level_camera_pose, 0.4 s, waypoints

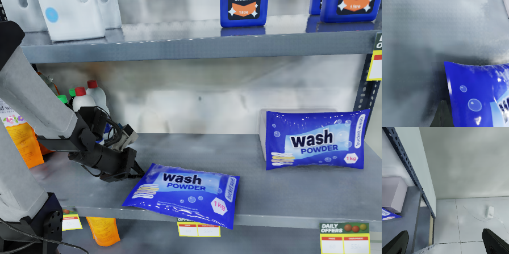R 655 122 433, 12 54 83, 99 1 -15, 92. L -159 411 552, 57 71 41, 82 -46 -34, 0. Camera 440, -2 45 89, 100 6 0
R664531358512554583599501485092 L460603388557571541582454466000

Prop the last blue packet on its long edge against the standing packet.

L468603384560572535580448470000
